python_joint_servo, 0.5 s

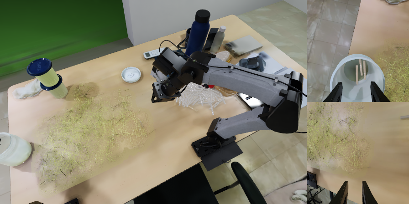R joints 34 69 62 -57 -12 40, 214 -162 181, 25 41 -88, 0 -91 -42, 24. L joints 21 76 60 -44 4 5, 313 454 156, 49 11 -87, 24 -97 2, 45. Camera -107 -8 742, 48 -21 -85, -42 -91 -1
right.servo_j([0.602, 1.207, 1.078, -0.987, -0.201, 0.699])
right.gripper.move(0.024)
left.servo_j([0.360, 1.332, 1.047, -0.767, 0.069, 0.092])
left.gripper.move(0.045)

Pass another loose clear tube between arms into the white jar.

left.servo_j([0.381, 1.298, 1.183, -0.861, 0.087, 0.117])
left.gripper.move(0.046)
